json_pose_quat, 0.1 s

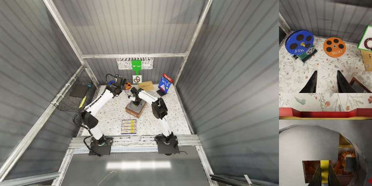R 353 -27 93, 8 14 -99, 87 -49 0, 12. L 452 131 308, 81 17 -56, 21 -98 2, 33. Camera -135 -67 901, 63 1 -78, -2 -100 -2
{"right": {"position": [0.353, -0.027, 0.093], "rotation": [0.041, -0.861, -0.503, -0.068], "gripper": 0.012}, "left": {"position": [0.452, 0.131, 0.308], "rotation": [0.042, -0.878, -0.098, -0.467], "gripper": 0.033}}

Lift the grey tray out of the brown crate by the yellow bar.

{"right": {"position": [0.344, -0.033, 0.114], "rotation": [0.041, -0.862, -0.503, -0.054], "gripper": 0.000}, "left": {"rotation": [0.043, -0.878, -0.098, -0.466], "gripper": 0.034}}
